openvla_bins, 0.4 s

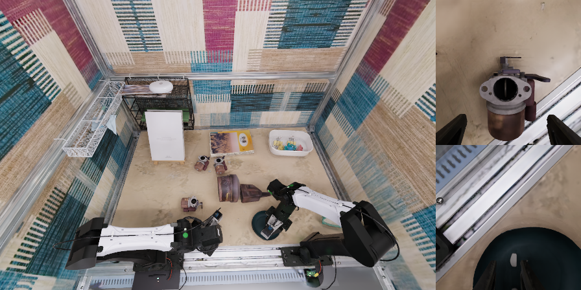R 226 372 798, -33 84 43, -71 -52 47, 25. L -43 374 763, 25 33 91, 76 51 -40, 85. Camera 895, -1 -63 -78

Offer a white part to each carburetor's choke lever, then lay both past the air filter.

128 134 135 129 126 127 73 128 146 150 129 129 129 246
